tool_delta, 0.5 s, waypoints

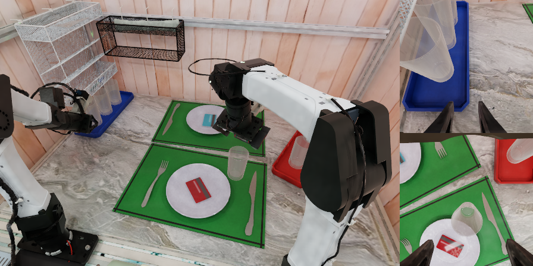R 120 446 474, 20 94 27, 80 0 -60, 91. L -418 549 674, 18 66 73, 97 0 -24, 30. Camera 627, 0 67 75, 100 0 0

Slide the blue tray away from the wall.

R499500500500500500501 L481503564498500501499
